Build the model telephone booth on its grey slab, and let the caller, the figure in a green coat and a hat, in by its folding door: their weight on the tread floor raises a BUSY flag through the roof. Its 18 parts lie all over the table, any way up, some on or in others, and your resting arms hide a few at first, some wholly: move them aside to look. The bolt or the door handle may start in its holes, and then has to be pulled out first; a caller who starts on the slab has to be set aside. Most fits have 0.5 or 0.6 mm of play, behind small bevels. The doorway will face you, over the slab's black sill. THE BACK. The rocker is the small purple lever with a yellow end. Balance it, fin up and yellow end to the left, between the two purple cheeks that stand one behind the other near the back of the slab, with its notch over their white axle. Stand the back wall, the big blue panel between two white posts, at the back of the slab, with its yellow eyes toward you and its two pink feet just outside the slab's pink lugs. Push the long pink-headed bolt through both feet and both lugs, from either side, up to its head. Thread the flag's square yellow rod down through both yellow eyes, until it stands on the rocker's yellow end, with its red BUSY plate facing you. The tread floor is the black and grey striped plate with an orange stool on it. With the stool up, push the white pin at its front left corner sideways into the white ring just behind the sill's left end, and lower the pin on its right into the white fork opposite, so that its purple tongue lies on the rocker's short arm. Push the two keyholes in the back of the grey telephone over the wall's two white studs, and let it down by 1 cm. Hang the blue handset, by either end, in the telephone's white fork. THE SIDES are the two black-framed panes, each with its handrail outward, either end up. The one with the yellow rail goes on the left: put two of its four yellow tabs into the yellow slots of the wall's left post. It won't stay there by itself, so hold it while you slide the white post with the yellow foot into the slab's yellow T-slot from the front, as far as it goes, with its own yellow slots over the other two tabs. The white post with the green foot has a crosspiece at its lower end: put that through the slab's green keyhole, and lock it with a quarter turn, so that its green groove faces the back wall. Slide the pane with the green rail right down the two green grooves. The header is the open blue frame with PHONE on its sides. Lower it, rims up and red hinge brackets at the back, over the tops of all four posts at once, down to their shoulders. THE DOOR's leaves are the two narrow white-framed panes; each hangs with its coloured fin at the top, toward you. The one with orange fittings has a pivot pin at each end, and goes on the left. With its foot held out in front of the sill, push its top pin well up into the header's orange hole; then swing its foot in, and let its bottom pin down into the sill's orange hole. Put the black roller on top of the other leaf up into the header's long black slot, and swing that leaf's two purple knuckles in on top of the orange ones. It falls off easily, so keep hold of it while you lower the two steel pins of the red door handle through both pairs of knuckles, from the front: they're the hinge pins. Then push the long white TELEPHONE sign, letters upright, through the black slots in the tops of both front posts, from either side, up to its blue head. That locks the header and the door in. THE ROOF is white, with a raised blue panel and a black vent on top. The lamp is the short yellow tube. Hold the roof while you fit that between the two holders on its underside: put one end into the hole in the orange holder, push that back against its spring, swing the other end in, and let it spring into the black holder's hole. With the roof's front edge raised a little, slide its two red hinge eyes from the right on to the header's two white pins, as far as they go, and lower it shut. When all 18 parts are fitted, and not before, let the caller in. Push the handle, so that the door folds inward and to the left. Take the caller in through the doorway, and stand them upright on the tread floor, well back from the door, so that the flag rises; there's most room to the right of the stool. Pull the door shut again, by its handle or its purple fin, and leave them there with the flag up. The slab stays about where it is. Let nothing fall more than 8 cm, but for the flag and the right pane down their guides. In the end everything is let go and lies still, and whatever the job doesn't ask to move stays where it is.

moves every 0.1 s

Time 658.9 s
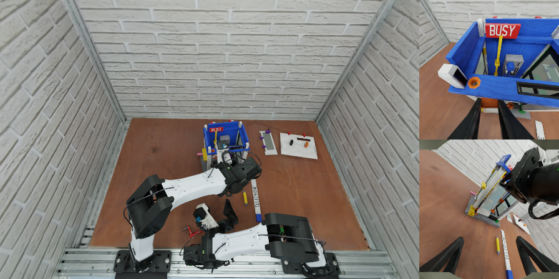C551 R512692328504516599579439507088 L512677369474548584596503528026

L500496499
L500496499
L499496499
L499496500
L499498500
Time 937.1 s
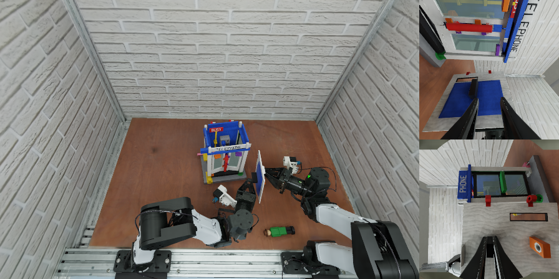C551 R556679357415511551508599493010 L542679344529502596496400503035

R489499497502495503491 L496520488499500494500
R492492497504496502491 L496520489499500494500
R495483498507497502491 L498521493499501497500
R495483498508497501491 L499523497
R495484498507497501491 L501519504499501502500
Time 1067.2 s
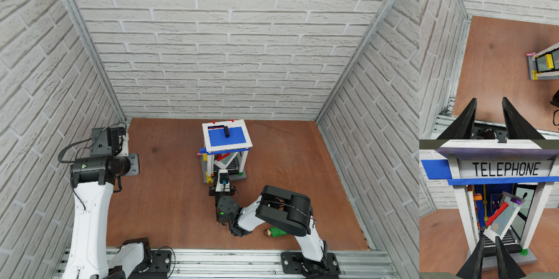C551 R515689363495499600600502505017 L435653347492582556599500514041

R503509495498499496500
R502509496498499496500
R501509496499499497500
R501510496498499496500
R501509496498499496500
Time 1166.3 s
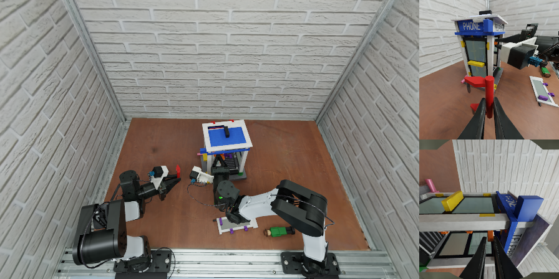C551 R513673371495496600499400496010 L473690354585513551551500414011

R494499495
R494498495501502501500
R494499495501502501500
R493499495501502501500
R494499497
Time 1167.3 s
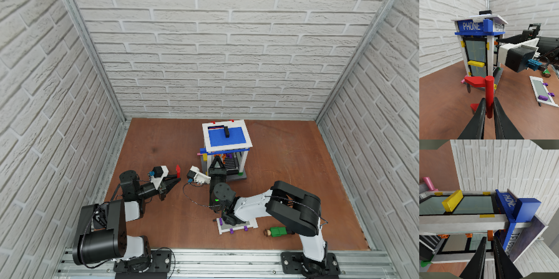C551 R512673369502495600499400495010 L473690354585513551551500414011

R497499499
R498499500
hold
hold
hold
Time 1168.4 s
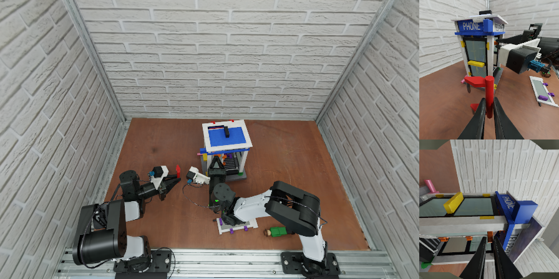C551 R511673369500495600499400495012 L473690354585513551551500414011

R501499500500501500510
R501499500500501501506
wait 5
R501500501
R502500502
R503500502
R504500503
R504500504
R505500504
R505500504
R506500504
R507500505
R507500505
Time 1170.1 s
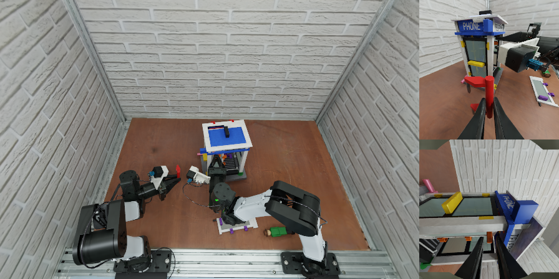C551 R511673369501495600500400495020 L473690354585513551551500414011

R506500505
R505500504
R504500503
R504500502
R504500502
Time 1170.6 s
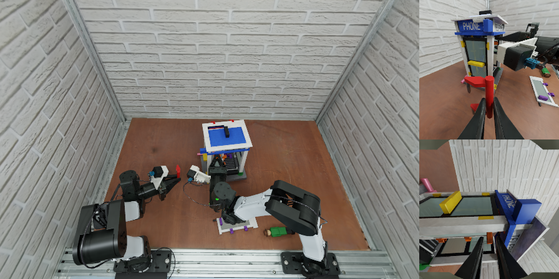C551 R512673370501495600500400495020 L473690354585513551551500414011

R504500502
R503499501
R501497500
R501496499
R501495499
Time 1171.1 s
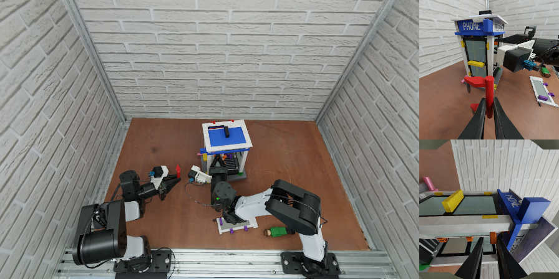C551 R512674371500495600499400495020 L473690354585513551551500414011

R501495499
R501496500
R500499500
hold
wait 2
R500501500500500499495
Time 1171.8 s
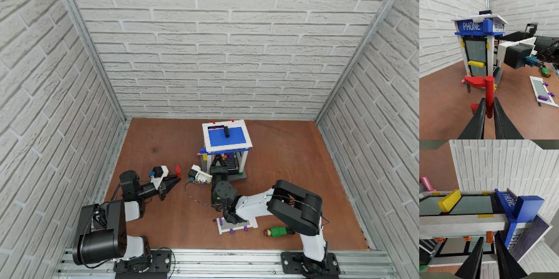C551 R513673371500495600500400495019 L473690354585513551551500414011

R500500500500500499495
R500501500500500499495
R500500500500500499495
R500500500500500499495
R500500500500500499495
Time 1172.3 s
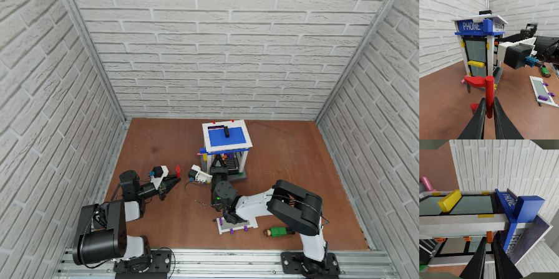C551 R513673371500495600500400495010 L473690354585513551551500414011

R500500500500500500495
R500500500500500500495
R500500500500500500495
R500500500500500500495
R500500500500500500508
hold
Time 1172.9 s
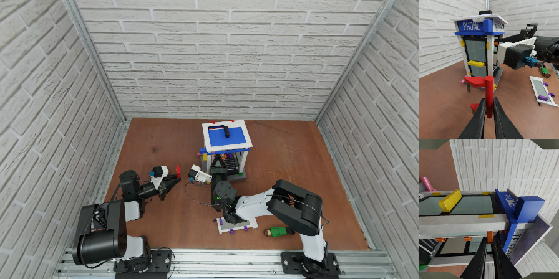C551 R512673371500495600500400495009 L473690354585513551551500414011

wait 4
R500500499
R500500499500502500500
R500500498
R500500498500503500500
R500500498500504500500
R500500498500505500500
R500500498500506500500
R500500498500507500500
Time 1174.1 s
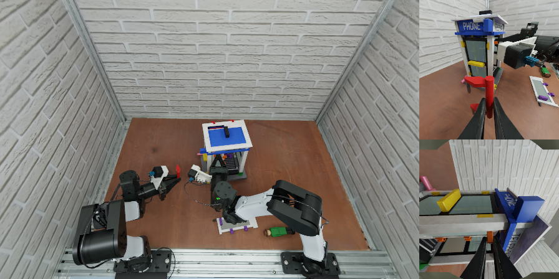C551 R513673370502495600500400495009 L473690354585513551551500414011

R499501497500507500500
R499501497500507500500
R499501497500506500500
R498501497501506500500
R498501496501506500500
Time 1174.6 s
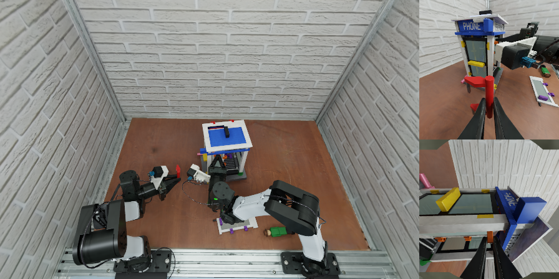C551 R512673370507495600499400495009 L473690354585513551551500414011

R498501496501506500500
R498501497500504500500
R498501498500503500500
R498501498
R498501498
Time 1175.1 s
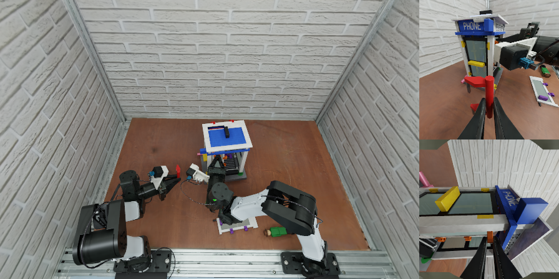C551 R512673370510495599499400495009 L473690354585513551551500414011

R498501498
R498501498
R498500498
R498501499
hold
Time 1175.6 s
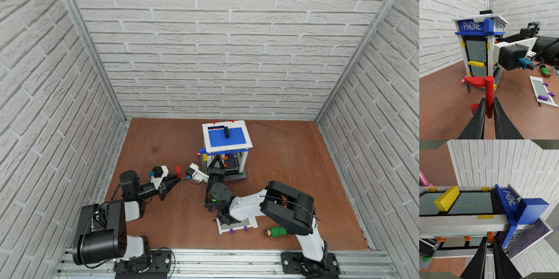C551 R512673369512495599499400495009 L473690354585513551551500414011

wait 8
R499501501
R499501501
R499502502
R499501502500500500514
R499501502500500500510
R500501502500500500505
R503502504
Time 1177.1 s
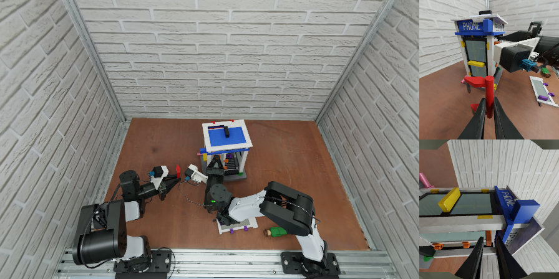C551 R511672369511494599499400494020 L473690354585513551551500414011

R503502505
R503502504
R502501503
R502500503
R502500503
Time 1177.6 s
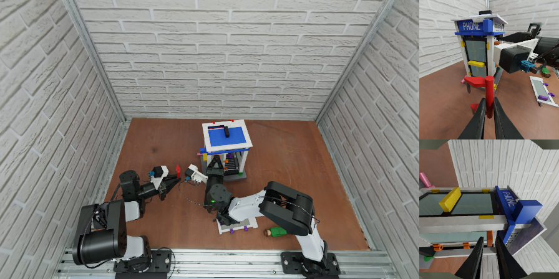C551 R511673369511495599499400495020 L473690354585513551551500414011

R501500502500498500500
R500500501500495500500
R499500500500491500500
R501500499500489500500
R501496499500488501500
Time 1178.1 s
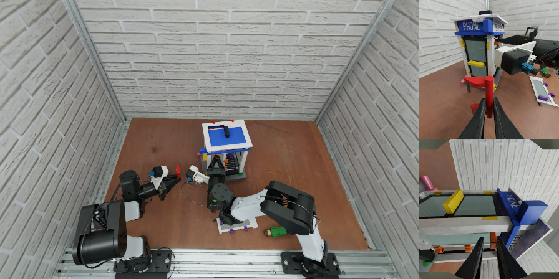C551 R511674370504494600499400494020 L473690354585513551551500414011

R501496498500487500500
R500496498499486500500
R500496498499485500500
R500496497499486501500
R499496497500486501500
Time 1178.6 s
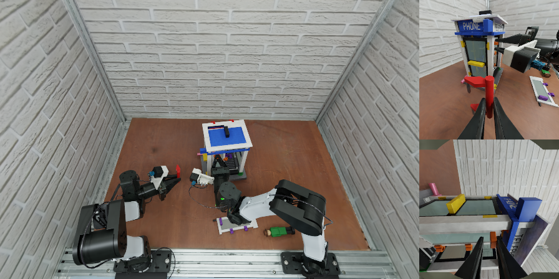C551 R512674370488495599500400495020 L473690354585513551551500414011

R499496496500487501500
R499496496500488501500
R499496496500491501500
R499496496500494500500
R500496495500497500500
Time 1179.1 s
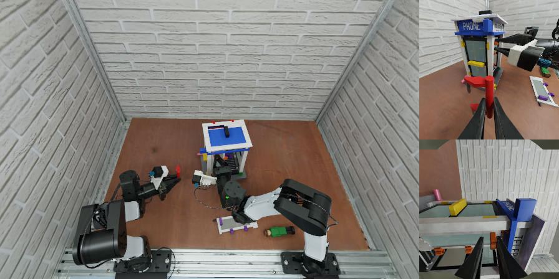C551 R511674371478495597501400495020 L473690354585513551551500414011

R502496495
R503496496
R502496497
R501496498
R501496499
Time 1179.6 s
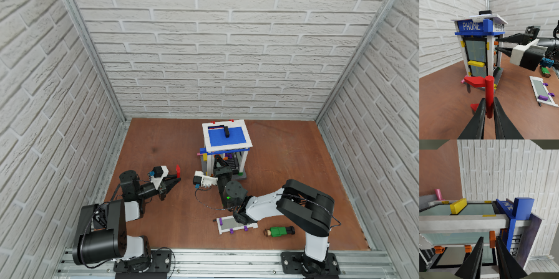C551 R512674370477496597500400495020 L473690354585513551551500414011

R501497499
R501498500
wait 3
R501499500
R501498500
R500498500500500501495
R500498500500500501495
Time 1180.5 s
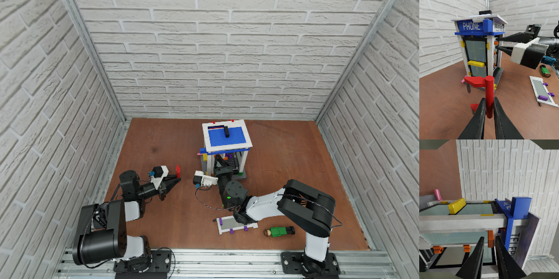C551 R512673370477495597501400495016 L473690354585513551551500414011

R500499500500500500495
R500499500500500500495
R500500500500500500495
R500500500500500500495
R500500500500500500495
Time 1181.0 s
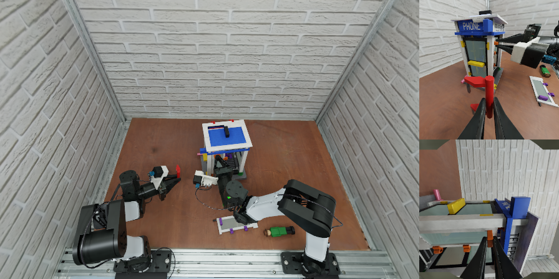C551 R512673370477495597501400495009 L473690354585513551551500414011

R500500500500500500495
R500500500500500500495
R500500500500500500495
R500500500500500500508
hold
hold
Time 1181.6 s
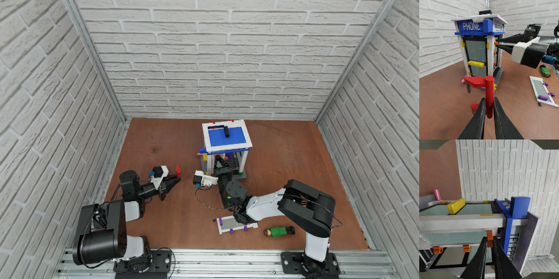C551 R512673370477495597501400495009 L473690354585513551551500414011

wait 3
R500500500500501500500
R500500500500503500500
R500500499500505500500
R500500499500506500500
R500500500500508500500
R499500500500508500500
R499500500500509500500
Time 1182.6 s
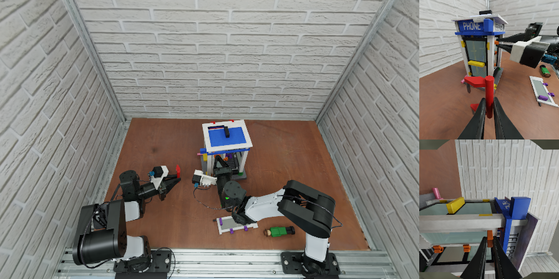C551 R512673369481496598501400496009 L473690354585513551551500414011

R499501500501509500500
R499501500501509500500
R499501500501509500500
R499501500501508500500
R499501500501508500500
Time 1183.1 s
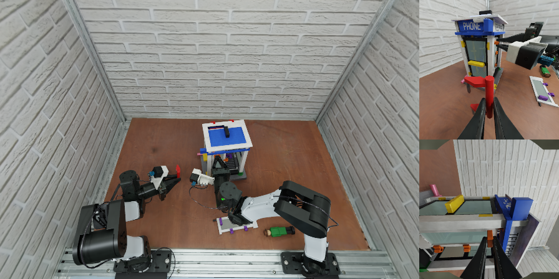C551 R512673369489496599500400496009 L473690354585513551551500414011

R499501500501508500500
R499501500501509500500
R499501500501507500500
R499501500501505500500
R499501501501504500500
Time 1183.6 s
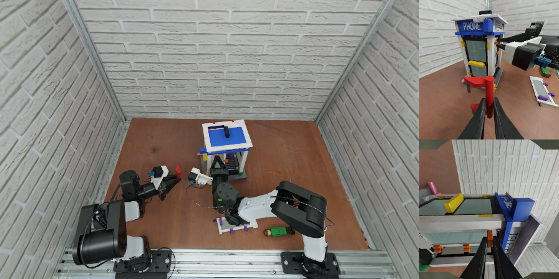C551 R511673369494496600500400496009 L473690354585513551551500414011

R499500501501503500500
R499500501501503500500
hold
hold
hold
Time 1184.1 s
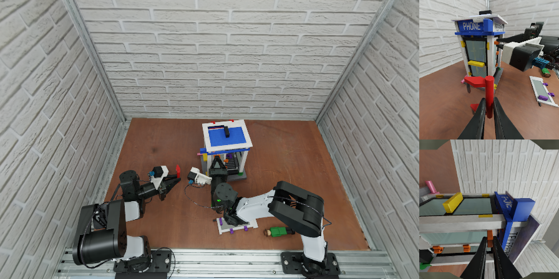C551 R511673369497495600500400495009 L473690354585513551551500414011

hold
hold
hold
R499501500500500500490
R498502501
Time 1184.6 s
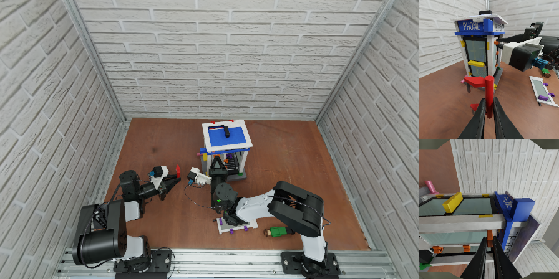C551 R511673369497495600500400495009 L473690354585513551551500414011

R498502501500500500520
R499502501500499500520
R499502500500499500516
R499504499
R499505499
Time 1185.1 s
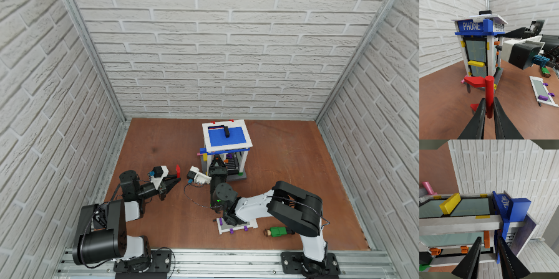C551 R511672369498494600502400494027 L473690354585513551551500414011

R499505500
R499505500
R499505500
R499505499
R499504500
R500504498
R500504496
R501503493
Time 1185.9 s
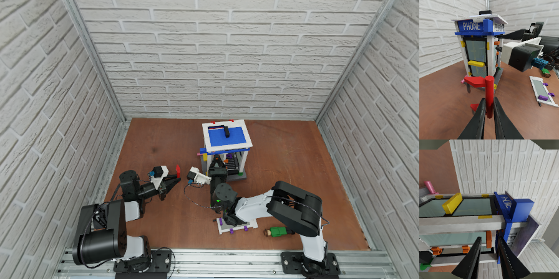C551 R511673369498494600501400495027 L473690354585513551551500414011

R501502491
R501501488
R500499485
R502498482
R503496481
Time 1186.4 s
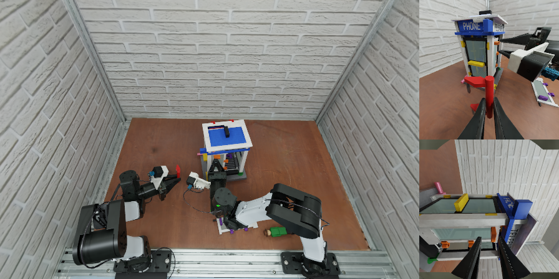C551 R510675365495496600498400496027 L473690354585513551551500414011

R505495485
R505493487501502503500
R506492488501502503500
R505492487501502503500
R505491488501502503500
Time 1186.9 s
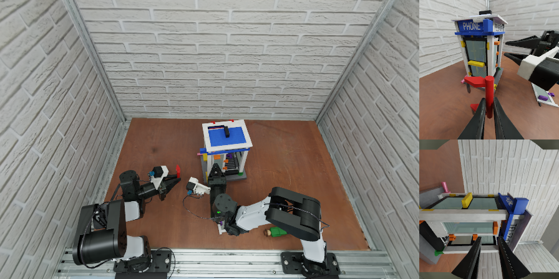C551 R510676360495496600497400496027 L473690354585513551551500414011

R505489489501502503500
R506489489501502503500
R506489489501502503500
R506488491502502504500
R505487494502502505500
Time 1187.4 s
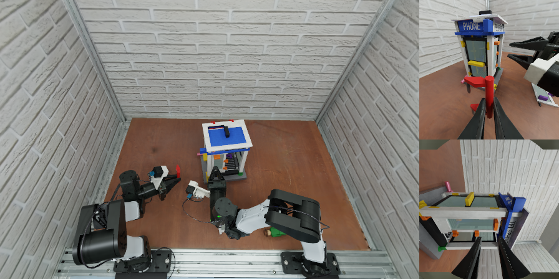C551 R510677358495496600496400496027 L473690354585513551551500414011

R505487496502502505500
R505489496501501504500
R504490496501501503500
R504490496501501503500
R504489497501501503500
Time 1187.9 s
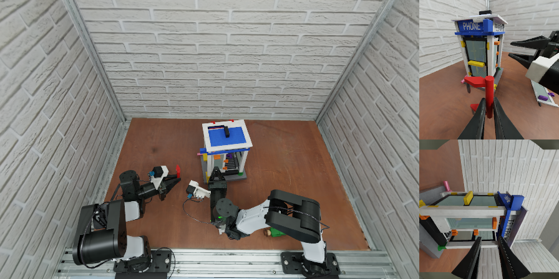C551 R511676357496495600497400495027 L473690354585513551551500414011

R503490498501501503500
R502492499
R501497499
hold
hold
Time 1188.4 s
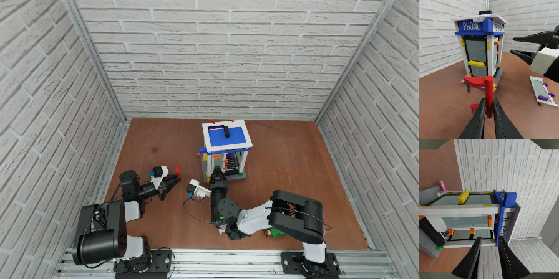C551 R511674356497494600500400494027 L473690354585513551551500414011

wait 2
R488510496494494500500
R476520492488487501500
R478519492489488501500
R475519488486486504500
R474520485482486506500
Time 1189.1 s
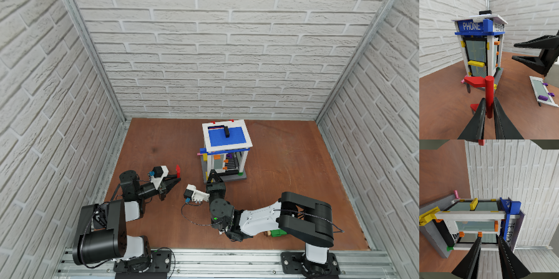C551 R506678353487505599501400505027 L473690354585513551551500414011

R472517482478485509500
R473513480476486512500
R478517481473488512500
R483524482471490510500
R488528484470493508500
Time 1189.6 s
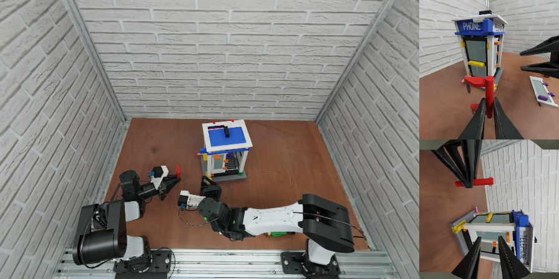C551 R498680347469527591512406532027 L473690354585513551551500414011

R491528485470496508500
R495527487471499507500
R499526489471502507500
R503525490471504506500
R505523490470506505500
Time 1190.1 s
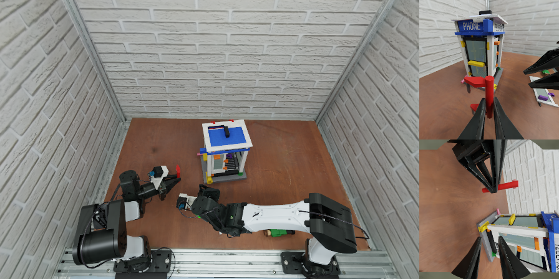C551 R495688341463552577518423561027 L473690354585513551551500414011

R509522491470509505500
R511522491470511504500
R513524489470512503500
R514524489469513501500
R515524489470515500500
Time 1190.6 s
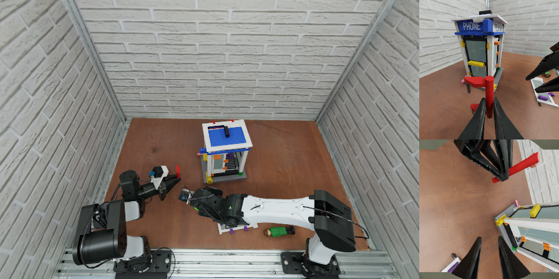C551 R498693338466572560530447580027 L473690354585513551551500414011

R516525489470516499500
R518529488470517497500
R520531487470518495500
R521528486471519495500
R521524485472520494500
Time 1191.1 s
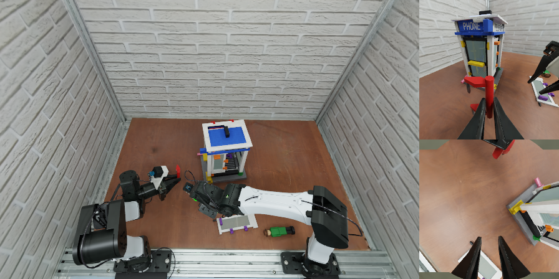C551 R502697335474588541546474585027 L473690354585513551551500414011

R522521484472520494500
R522519485473521493500
R523518484473522492500
R523516483474522491500
R523514482474523490500
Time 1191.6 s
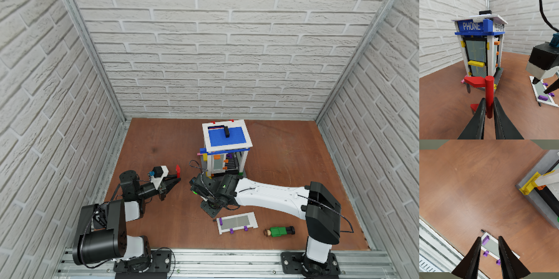C551 R506699330483597520564495577027 L473690354585513551551500414011

R523513482474523489500
R523511483475523489500
R523510483476523488500
R523509484477522487500
R520507485478522487500
